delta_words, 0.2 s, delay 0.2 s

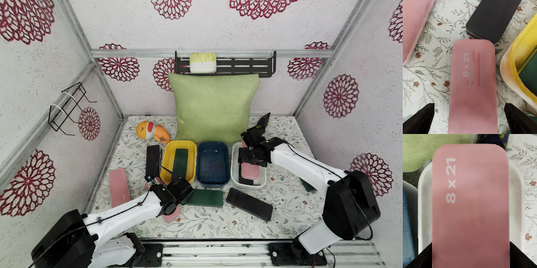R 229 685 419, 6 91 41, 99 0 -17, 76. L -178 735 260, -36 82 44, 78 1 63, 86. Camera 793, 0 77 64, 100 0 0

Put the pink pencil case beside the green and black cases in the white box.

R down 4 near 1 tipright 1 close 12 L right 0 tipaway 0
